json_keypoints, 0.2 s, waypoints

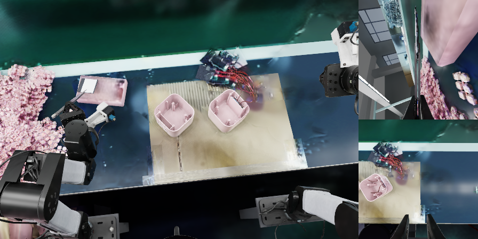R 279 -351 305, 47 1 -88, 1 -100 -1, 26. L 370 326 76, 90 34 -27, -31 7 -95, 7. Camera 1 29 958, 31 -3 -95, -11 -99 0
{"right": {"points": [223.2, -352.2, 411.1, 279.1, -327.8, 305.3, 279.5, -373.3, 304.8]}, "left": {"points": [261.7, 285.4, 108.7, 365.5, 327.1, 63.2, 373.9, 325.2, 88.6]}}

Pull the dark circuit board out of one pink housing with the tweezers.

{"right": {"points": [223.1, -352.1, 411.0, 279.3, -327.7, 305.3, 279.6, -373.4, 304.9]}, "left": {"points": [261.6, 285.5, 99.4, 367.1, 325.9, 57.5, 373.2, 324.5, 76.5]}}
